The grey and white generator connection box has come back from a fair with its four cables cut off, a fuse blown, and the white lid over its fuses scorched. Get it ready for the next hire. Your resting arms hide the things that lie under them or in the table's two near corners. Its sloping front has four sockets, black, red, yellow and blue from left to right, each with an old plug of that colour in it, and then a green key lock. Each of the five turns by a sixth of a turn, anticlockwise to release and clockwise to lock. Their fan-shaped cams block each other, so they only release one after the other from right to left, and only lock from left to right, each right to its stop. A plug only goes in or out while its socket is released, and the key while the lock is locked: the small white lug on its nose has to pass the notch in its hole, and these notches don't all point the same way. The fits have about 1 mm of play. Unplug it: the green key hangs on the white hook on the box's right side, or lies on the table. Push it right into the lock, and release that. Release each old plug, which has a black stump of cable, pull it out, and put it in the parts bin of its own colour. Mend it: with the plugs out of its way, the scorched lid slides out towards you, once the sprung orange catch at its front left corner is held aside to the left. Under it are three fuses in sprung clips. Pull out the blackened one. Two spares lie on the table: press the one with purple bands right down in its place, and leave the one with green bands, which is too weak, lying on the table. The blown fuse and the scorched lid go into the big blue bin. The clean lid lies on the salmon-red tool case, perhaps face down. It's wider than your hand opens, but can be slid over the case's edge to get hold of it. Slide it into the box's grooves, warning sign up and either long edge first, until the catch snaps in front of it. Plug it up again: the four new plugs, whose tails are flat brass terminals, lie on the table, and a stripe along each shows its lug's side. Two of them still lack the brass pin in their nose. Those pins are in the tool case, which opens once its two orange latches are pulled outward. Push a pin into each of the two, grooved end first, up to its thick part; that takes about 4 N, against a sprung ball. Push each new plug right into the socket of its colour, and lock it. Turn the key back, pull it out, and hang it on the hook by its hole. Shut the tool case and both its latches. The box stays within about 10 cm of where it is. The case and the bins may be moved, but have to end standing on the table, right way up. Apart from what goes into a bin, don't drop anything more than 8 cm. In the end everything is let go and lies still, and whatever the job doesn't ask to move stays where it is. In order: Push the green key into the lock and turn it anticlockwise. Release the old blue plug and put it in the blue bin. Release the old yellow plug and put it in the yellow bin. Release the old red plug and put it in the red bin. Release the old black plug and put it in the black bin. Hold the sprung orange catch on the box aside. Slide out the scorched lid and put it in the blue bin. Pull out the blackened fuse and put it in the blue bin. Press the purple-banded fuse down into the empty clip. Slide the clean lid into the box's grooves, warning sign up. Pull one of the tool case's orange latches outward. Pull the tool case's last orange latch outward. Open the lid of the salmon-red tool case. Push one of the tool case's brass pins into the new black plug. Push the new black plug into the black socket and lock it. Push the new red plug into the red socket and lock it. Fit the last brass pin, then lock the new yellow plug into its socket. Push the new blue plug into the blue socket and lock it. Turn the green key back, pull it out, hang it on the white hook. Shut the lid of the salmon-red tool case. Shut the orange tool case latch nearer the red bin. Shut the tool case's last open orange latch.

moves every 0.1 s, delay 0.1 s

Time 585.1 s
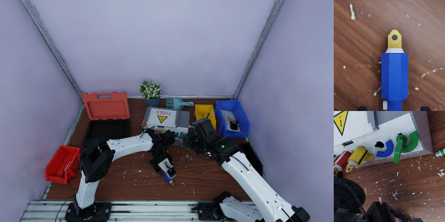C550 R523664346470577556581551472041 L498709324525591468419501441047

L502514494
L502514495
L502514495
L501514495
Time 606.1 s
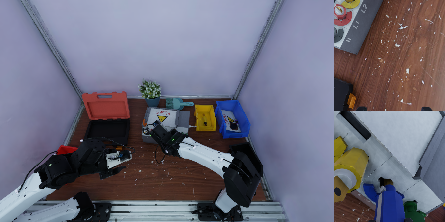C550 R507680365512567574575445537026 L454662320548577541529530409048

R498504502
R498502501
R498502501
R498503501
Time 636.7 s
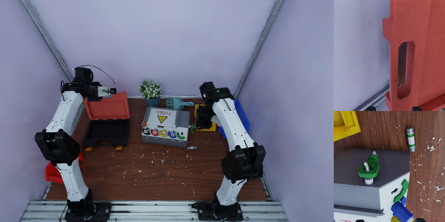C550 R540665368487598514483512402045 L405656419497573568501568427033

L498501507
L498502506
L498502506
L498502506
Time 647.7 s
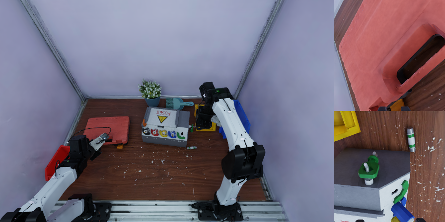C550 R540665368487598514483511402046 L402693360488564576563564457015

L484533474492474483500
L485534473492474484500
L485533474493474484495
L485533474493474484495
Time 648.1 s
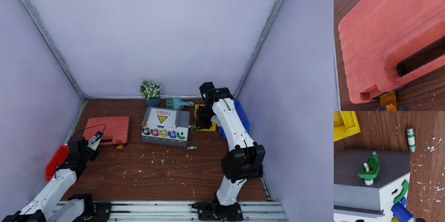C550 R540665368487598514483511402046 L399694358484564575581552473013

L485533474494473484500
L485531475495473484500
L485530475495473484500
L485529475496474484500
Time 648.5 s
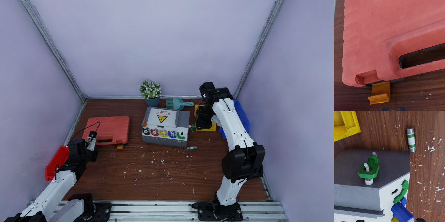C550 R540665368487598514483511402046 L397696356480565573593537493009

L484529475497474485500
L485530474497474485500
L488528477495480489500
L488527478495480490500
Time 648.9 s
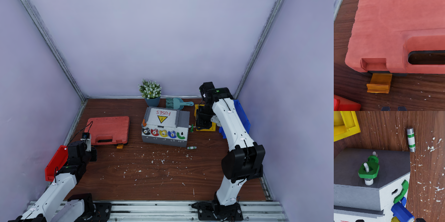C550 R540665368487598514483511402046 L394697354476565572597520514009

L487527477495479489500
L488527477494482491500
L487527476494481491491
L487528476495480490491
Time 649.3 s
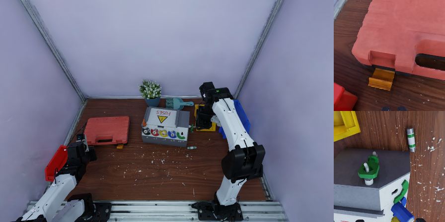C550 R540665368487598514483511402046 L393697353474564572596507528005

L489529476494482492500
L490528477492486495500
L492526479491491498500
L493525480490493500500
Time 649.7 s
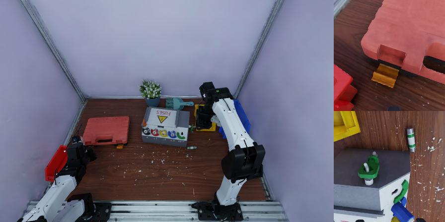C550 R540665368487598514483511402046 L391698352472564571592497539000

L493525481489495501500
L493526481489495502500
L494523482489496502500
L496518486491497501500
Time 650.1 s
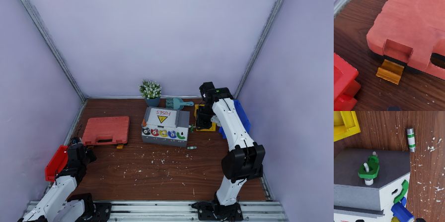C550 R540665368487598514483511402046 L390701350469566568590498543000

L498510491494499501500
L499505495497500500500
L500503498
hold
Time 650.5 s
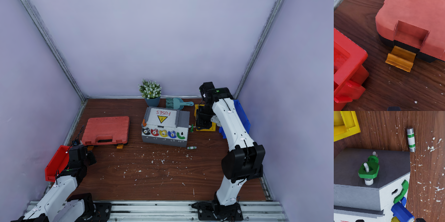C550 R540665368487598514483511402046 L389704347467570563589501545000

L502500501
L502500501
L502500501
L502500501
hold
L502499501
L501499501
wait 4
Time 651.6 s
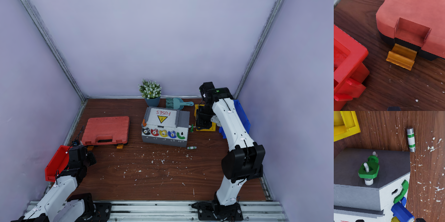C550 R540665368487598514483511402046 L389705347468571563589501545000

hold
hold
L496507507
L492516514502499500500
L488522520
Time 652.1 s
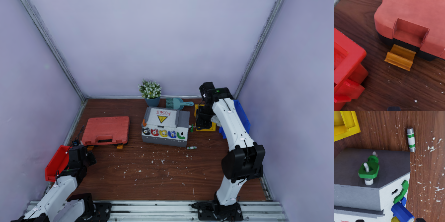C550 R540665368487598514483511402046 L389705347468570563590501544000

L487524523504499499500
L490509523507500500500
L494496522510501501500
L497491518509501501500
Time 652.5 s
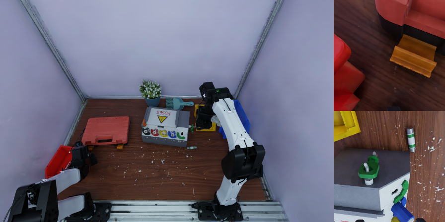C550 R540665368487598514483511402046 L386716350468574559589502545000

L498496512506501501500
L498500508503500501500
L498502506
L498502507
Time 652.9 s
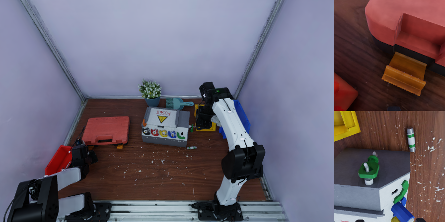C550 R540665368487598514483511402046 L386715353469571563590500544000

L498502509
L498501511
L498499513
L497495514503499500500
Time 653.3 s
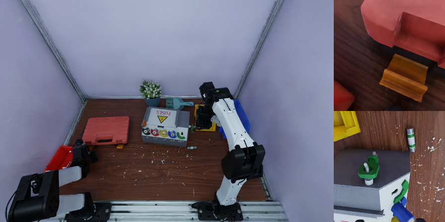C550 R540665368487598514483511402046 L386716355469570564590500544000

L497492513
L497488513503499500500
L497486514504499500500
L498485514503499500500
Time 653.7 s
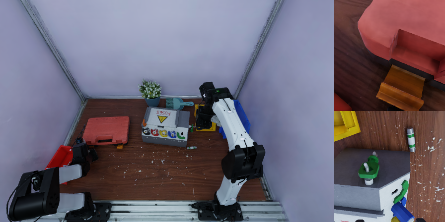C550 R540665368487598514483511402046 L385715357468570565590500544000

L498483515504499500500
L498479518505499500500
L498476520505500501500
L498475522506500501500
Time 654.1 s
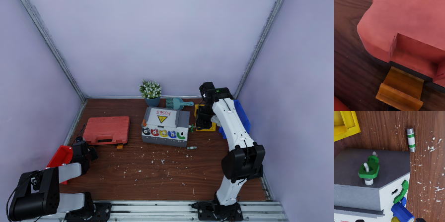C550 R540665368487598514483511402046 L385714358469571563590500544000

L498476523505500500500
L498478524506500500500
L499480524506500500500
L500482525507500500500
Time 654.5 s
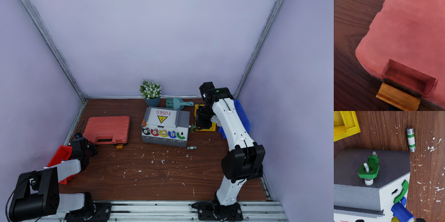C550 R540665368487598514483511402046 L385710362469569565590500544000

L501485525506500499500
L501486521506500499500
L500487517506500499500
L500488514505500499500
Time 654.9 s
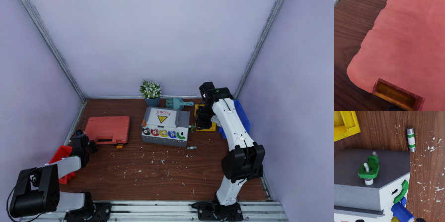C550 R540665368487598514483511402046 L385709365469569566590499543000

L500488514505499500500
L499488513505499500500
L499488514505499500500
L499495499503498499500
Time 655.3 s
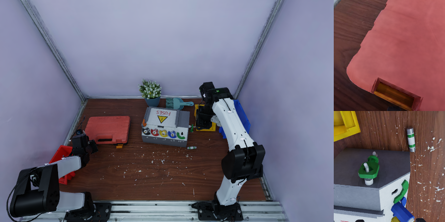C550 R540665368487598514483511402046 L385708366469568566590499543000

L498504482499498500500
L502506467497498500500
L506506459495498500500
L507506461494499499500
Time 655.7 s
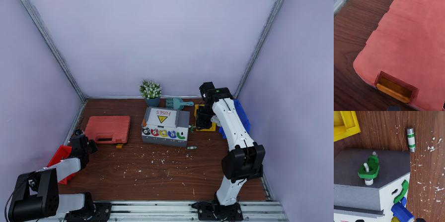C550 R540665368487598514483511402046 L386705364469566569590497543000

L506508464493498499500
L506513466491498499500
L506515468491498499500
L504515471491498500500
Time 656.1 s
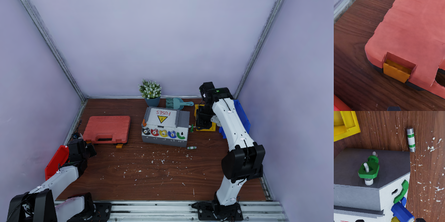C550 R540665368487598514483511402046 L387702358469564570590496543000

L503515473491497500500
L502515474492497500500
L501515474492497500500
L500514474492497500500
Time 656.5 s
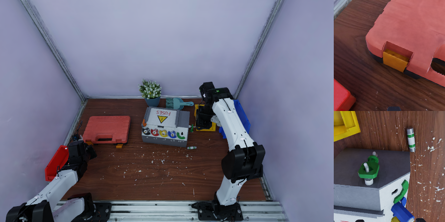C550 R540665368487598514483511402046 L389701355470565570590496543000

L500514477492498500500
L500516480492498500500
L499517482492498500500
L499517484493498501500
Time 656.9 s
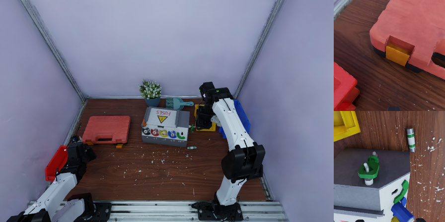C550 R540665368487598514483511402046 L389700352470566569590496543000

L499516485494498501500
L499515486494498501500
L498512488495498500500
L498507493497498500500
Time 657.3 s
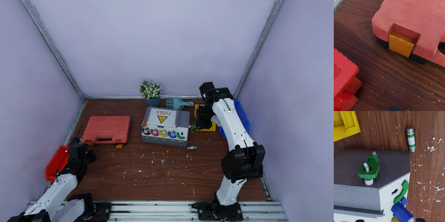C550 R540665368487598514483511402046 L390703350469568566590498544000

L498503496
L499501498
hold
hold
